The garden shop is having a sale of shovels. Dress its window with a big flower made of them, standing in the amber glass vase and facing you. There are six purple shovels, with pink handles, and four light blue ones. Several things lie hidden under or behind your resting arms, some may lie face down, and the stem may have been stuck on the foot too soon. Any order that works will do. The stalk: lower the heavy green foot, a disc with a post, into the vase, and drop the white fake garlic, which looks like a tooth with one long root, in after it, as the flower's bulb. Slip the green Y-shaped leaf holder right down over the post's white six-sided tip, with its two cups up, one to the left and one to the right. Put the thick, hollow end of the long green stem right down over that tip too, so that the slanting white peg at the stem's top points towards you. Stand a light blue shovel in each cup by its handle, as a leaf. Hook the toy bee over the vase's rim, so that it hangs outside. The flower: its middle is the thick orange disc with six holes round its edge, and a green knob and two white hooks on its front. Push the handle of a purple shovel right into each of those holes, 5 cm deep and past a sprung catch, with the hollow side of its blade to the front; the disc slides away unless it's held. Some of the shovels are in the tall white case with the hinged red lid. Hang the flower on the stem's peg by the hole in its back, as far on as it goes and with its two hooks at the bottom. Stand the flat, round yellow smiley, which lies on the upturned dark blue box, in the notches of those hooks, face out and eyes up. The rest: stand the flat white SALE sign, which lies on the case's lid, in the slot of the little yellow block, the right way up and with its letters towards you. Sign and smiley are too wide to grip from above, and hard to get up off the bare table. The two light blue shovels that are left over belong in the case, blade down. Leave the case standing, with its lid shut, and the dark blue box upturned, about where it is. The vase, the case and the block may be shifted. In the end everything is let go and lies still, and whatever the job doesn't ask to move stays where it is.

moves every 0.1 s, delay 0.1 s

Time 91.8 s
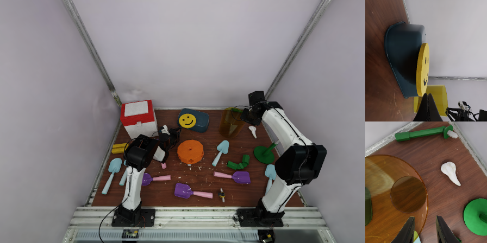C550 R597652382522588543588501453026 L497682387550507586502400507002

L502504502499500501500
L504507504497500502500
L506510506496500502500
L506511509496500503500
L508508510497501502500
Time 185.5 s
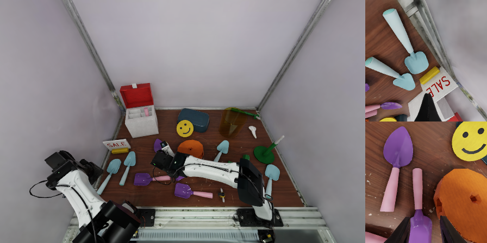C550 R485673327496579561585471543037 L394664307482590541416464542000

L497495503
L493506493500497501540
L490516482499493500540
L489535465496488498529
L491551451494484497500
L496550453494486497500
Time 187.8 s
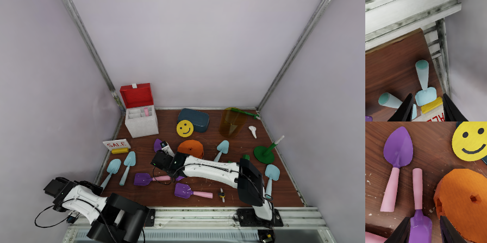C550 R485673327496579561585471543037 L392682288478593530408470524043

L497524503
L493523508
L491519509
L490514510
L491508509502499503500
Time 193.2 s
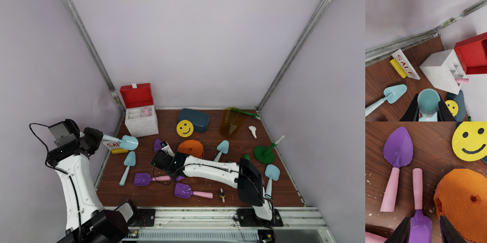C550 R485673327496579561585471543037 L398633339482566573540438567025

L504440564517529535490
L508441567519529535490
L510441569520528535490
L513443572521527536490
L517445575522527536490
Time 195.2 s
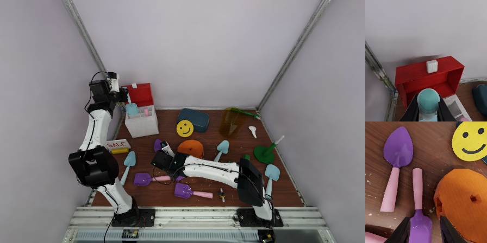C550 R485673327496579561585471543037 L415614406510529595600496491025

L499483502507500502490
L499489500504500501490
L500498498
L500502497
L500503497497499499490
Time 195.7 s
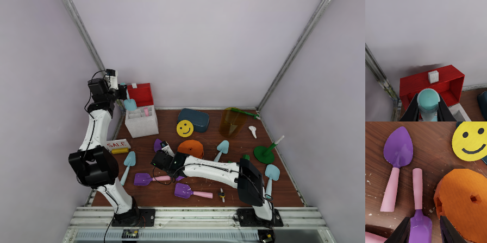C550 R485673327496579561585471543037 L415608408509521597600500491025

L500503497
L500503497
L500502498
hold
L500498499
L501496499
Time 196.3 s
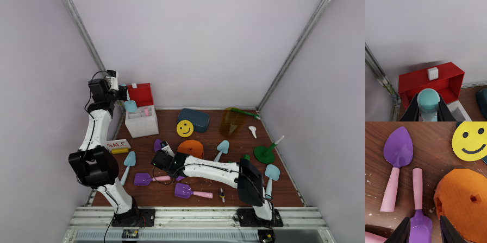C550 R485673327496579561585471543037 L415610407509523597600499491025

L501495499
L501495499
L501495499
L501495499
L501495499
L501496499504501499490
L501498499507501499490
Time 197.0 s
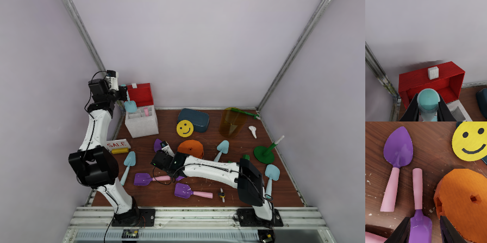C550 R485673327496579561585471543037 L415611407509524597600499491025

L501502500508501499490
L501508501508501499490
L500515503506501499490
L500519503504501499490
L501522502503501499490
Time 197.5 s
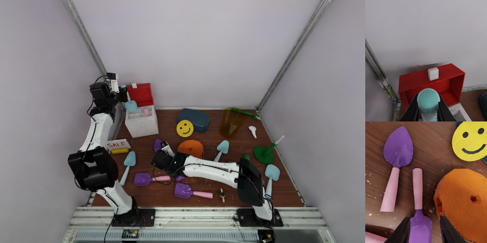C550 R485673327496579561585471543037 L415612407508517598600499492025

L501524501503502499490
L501529500503502500490
L501531499503502500490
L501534498
L501534498503501500490
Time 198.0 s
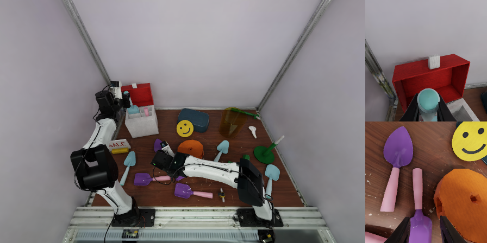C550 R485673327496579561585471543037 L415623407508517598600499492025

L501535498503501500490
L501536499503501500490
L501539501
L500541503
L500538504
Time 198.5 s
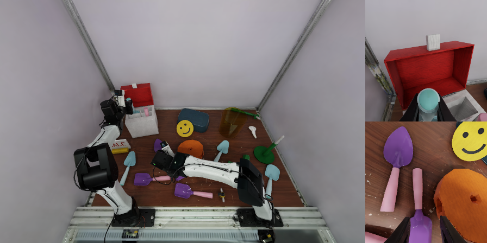C550 R485673327496579561585471543037 L415634405508514599600500492025

L500540505
L500540504
L501539503
L501539502497502499490
L501537502497502499490
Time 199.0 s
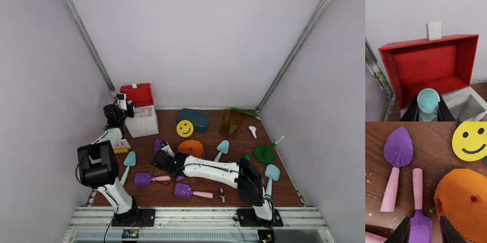C550 R485673327496579561585471543037 L415640406508512599600501492025

L501535502497502498490
L501535501497502498490
L501537501496502498490
L501538501496502498490
L501536500496501499490
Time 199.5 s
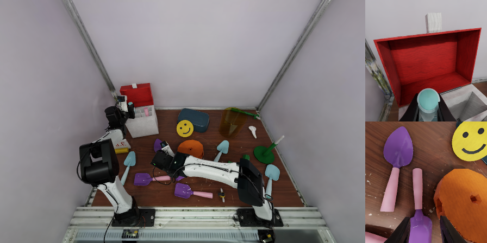C550 R485673327496579561585471543037 L415643406508511599600501492025

L501533500496501499490
L501530500496501499490
L500528500496501499490
L500528500495501499490
L501529500495501499490
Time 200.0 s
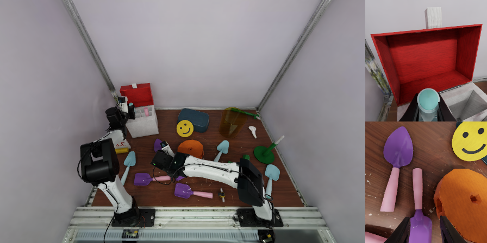C550 R485673327496579561585471543037 L415644406508510599600501491025

L501526500496501499490
L501518499497501499490
L501505500
L500498500
hold
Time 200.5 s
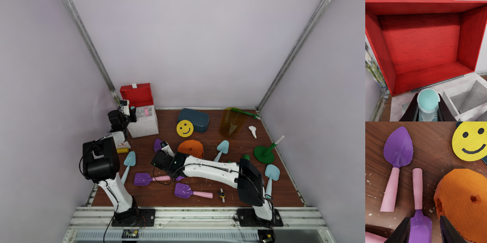C550 R485673327496579561585471543037 L415652406509515598600499491025

L499498500
hold
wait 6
L500499500500500500518
L500498500500500500518
L500498500500500500516
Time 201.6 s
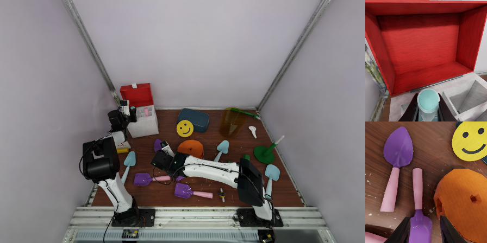C550 R485673327496579561585471543037 L416652406510515598600499490025

hold
hold
hold
L498497488
L497495477
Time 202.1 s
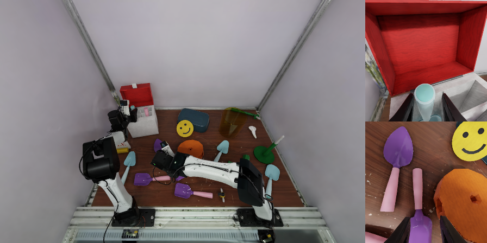C550 R485673327496579561585471543037 L416652406510515598599499490041

L494493467499499498540
L489490462498498497540
L487489467497496495533
L487493471494496493513
L487498471491495489507
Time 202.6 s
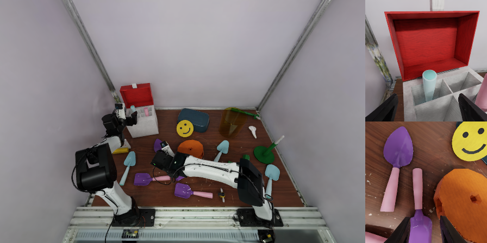C550 R485673327496579561585471543037 L412649396508515599600497493089

L485503468489494486500
L481507457485490480500
L478508448483487475500
L480511440481485471500
L482515437480483468500
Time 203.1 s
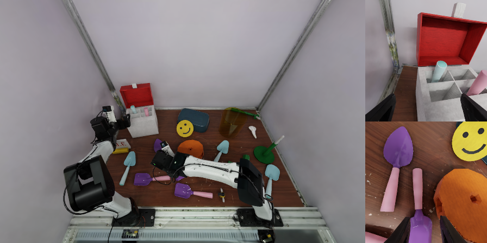C550 R485673327496579561585471544037 L404646382500525597598479505092

L488524437480482466500
L493531438479482464500
L498535439480481463500
L500535440481480463500
L504535442482479464500
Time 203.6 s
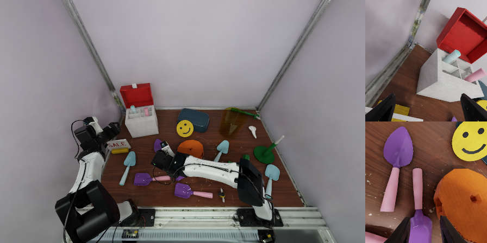C550 R485673327496579561585471544037 L397648359490543590580449533092

L506534443483478464500
L508535445483478465500
L509535446484477465500
L511536449484476465500
L513536450485475465500
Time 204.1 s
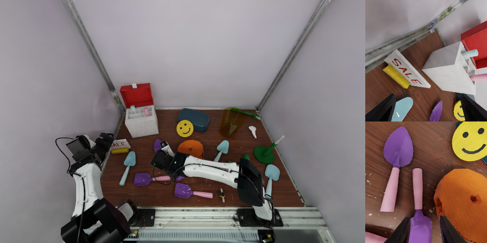C550 R485673327496579561585471544037 L397655342487558580548433556092

L514535453485474466500
L514534454485473467500
L514533456485472468500
L514533456485471468500
L515533457484470468500
